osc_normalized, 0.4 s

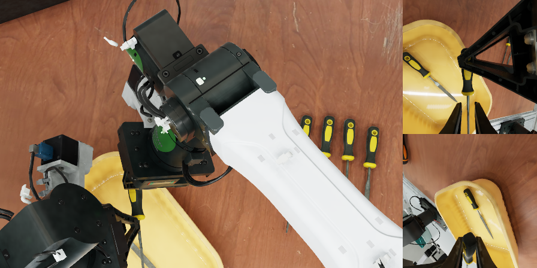R 259 102 116, -32 45 -83, 31 -78 -54, 17. L 199 102 135, 40 -38 -83, 26 -83 50, 16. Camera 144 0 756, 28 5 -96, 18 -98 0

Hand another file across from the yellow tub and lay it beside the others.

[0.141, -0.339, 0.005, -0.023, 0.001, -0.106, 1.00, 0.023, 0.017, -0.001, 0.144, 0.111, 0.248, 0.64]
